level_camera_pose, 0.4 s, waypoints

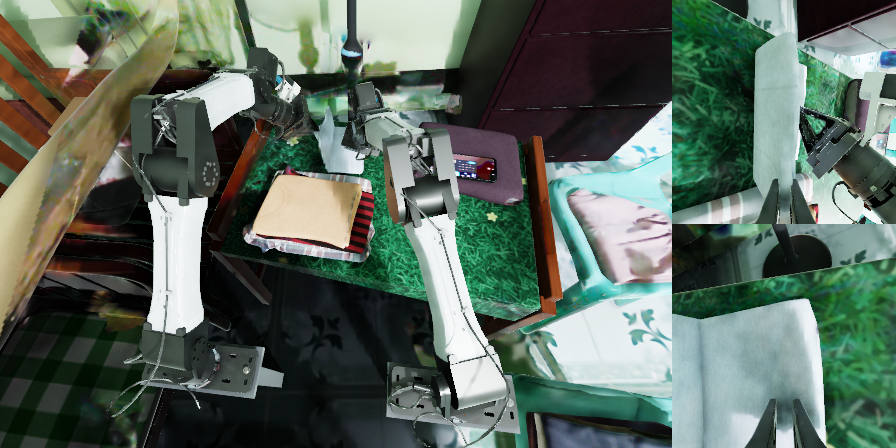R 28 664 631, -13 82 55, 94 28 -20, 13. L -87 567 598, 60 75 28, 78 -62 -2, 9. Camera 686, -5 87 49, 100 5 0
R507666408487582555594528480013 L478642400560575528578438498009

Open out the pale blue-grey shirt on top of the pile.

R508669407487584553594527480007 L478642400560575528578438498000
